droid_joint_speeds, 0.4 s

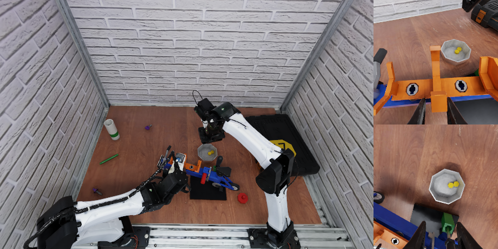R joints 39 120 126 -82 7 23, 360 -39 192, 24 6 -97, 25 -97 0, 39. L joints -59 64 32 -6 -34 -23, 238 81 139, 80 -28 -52, -33 -94 0, 25. Camera -115 66 891, 63 -1 -78, 1 -100 2

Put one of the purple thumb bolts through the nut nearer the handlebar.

[0.00, 0.00, 0.00, 0.00, 0.00, 0.00, 0.59, -0.17, -0.18, 0.04, -0.29, -0.15, -0.14, 0.73]
